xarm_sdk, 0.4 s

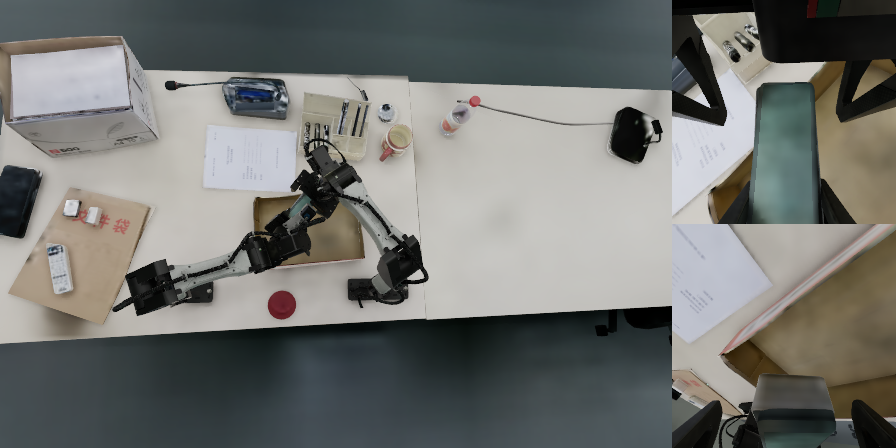R 263 -68 150, -6 36 -93, -60 -76 -26, 93. L 213 -31 145, 68 -31 -66, -61 -74 -27, 43. Camera 9 8 1331, 15 -14 -98, -1 -99 14
right.set_servo_cartesian([263.2, -68.5, 150.1, -164.7, 15.1, -34.1])
right.set_gripper_position(845)
left.set_servo_cartesian([213.4, -31.2, 145.2, -157.6, -44.2, -55.3])
left.set_gripper_position(389)

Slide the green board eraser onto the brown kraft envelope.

right.set_servo_cartesian([294.4, -97.2, 170.0, -164.9, 14.6, -34.8])
right.set_gripper_position(849)
left.set_servo_cartesian([193.2, 16.9, 158.4, -158.5, -44.4, -53.0])
left.set_gripper_position(0)
